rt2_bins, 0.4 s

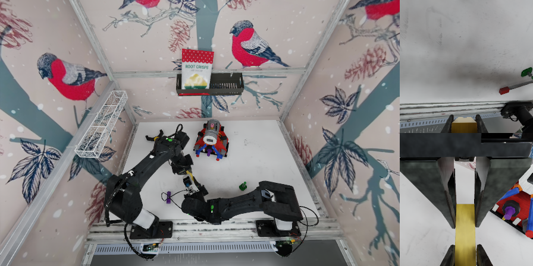R 194 105 150, 93 27 -26, 33 -90 27, 20. L 231 123 165, -8 -32 -94, 34 -90 28, 19. Camera -124 54 897, 64 1 -77, -1 -100 -2

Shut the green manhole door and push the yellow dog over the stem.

0 126 128 128 128 128 128 134 128 128 128 128 128 128 235
